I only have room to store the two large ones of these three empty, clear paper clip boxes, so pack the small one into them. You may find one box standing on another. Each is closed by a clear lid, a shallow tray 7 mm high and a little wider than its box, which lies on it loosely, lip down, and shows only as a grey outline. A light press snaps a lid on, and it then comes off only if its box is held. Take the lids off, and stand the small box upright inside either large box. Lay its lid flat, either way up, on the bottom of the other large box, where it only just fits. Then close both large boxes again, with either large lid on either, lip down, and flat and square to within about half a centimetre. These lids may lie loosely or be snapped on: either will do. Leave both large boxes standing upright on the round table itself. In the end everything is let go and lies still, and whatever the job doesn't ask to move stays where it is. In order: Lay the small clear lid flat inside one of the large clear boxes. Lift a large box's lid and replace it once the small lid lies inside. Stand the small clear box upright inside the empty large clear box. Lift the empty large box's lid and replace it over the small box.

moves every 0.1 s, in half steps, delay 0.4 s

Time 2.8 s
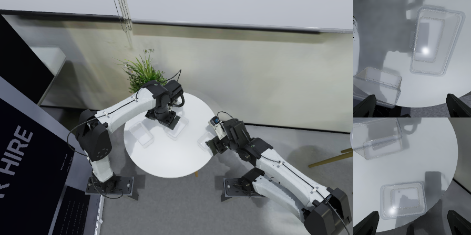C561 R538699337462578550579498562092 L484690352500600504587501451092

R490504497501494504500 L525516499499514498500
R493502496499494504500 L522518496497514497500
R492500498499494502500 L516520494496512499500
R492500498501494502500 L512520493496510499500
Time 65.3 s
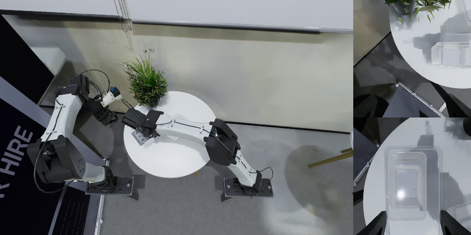C561 R460699343476592530576498565071 L423683360532591525565498424090

R492506498
R488514497
R485518496
R484516498
R486510498
R487508501
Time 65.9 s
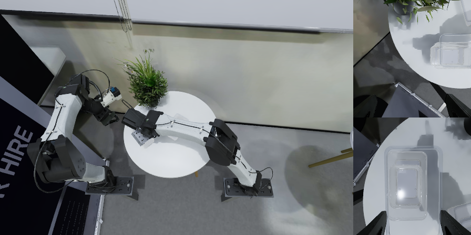C561 R459700342477593530576498565071 L423683360533591524565497424090

R489508501
R491510502499502504500
R496512501
R498512499
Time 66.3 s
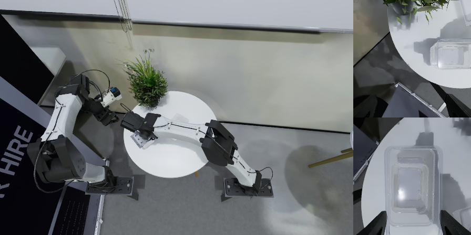C561 R458703341477593530575497566071 L423683360533591524564497423090

R500510500
R502508501
R502510499
R502510499
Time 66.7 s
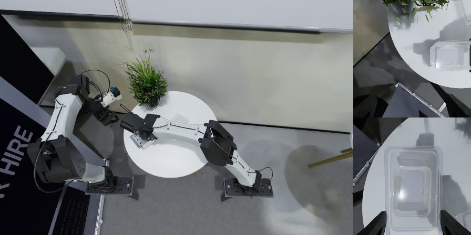C561 R457704342476592530575498566071 L423683360533591524564497423090

R502510499
R502510499
R502510499
R502510499
R504508499
R502506499
hold
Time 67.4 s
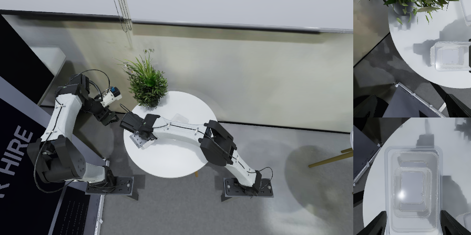C561 R456704342476592530575498566071 L423683360533591524564498423090

hold
hold
R500502500498500499514
R500502500498500499513
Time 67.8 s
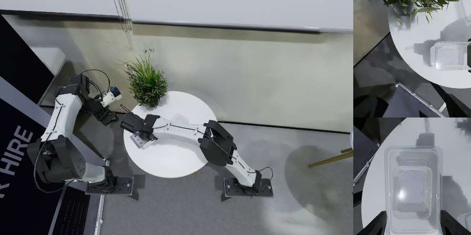C561 R457705341476592530576498566071 L423683360533591524564498423090

R500502500498500501508
hold
hold
hold
R498476501499500504500
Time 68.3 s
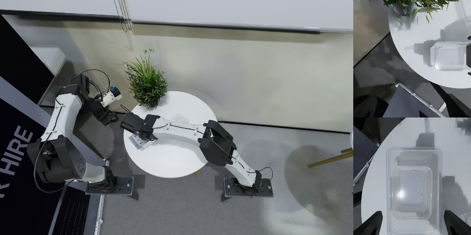C561 R457705341477593530576498565083 L423683360533591524564498423090

R493456504501500504500
R504418509502502507505
R509378519506504514505
R532378517506504514506
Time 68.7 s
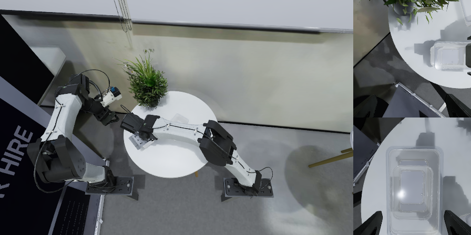C561 R457705341476593529575499566083 L423683360533591524564498423090

R553376519506504514500
R568380517505502512500
R560412509504500507500
R563440505503496505500
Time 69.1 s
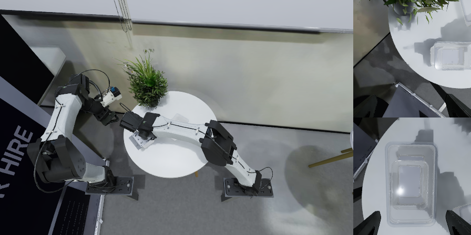C561 R460700341480594528576497565089 L423683360533591524564498423090

R574454502503496503500
R584450505503496505500
R585444507506496510500
R585450507506496510500
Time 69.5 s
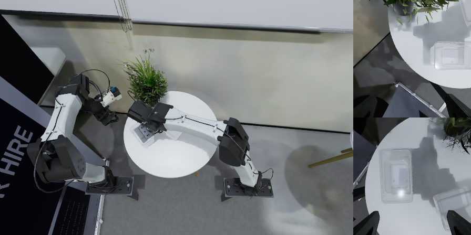C561 R469688343477593530578499563091 L423683360533591524564498423090

R586462504506494508500
R586470504505494505500
R589474502505494504500
R584472503505494505500
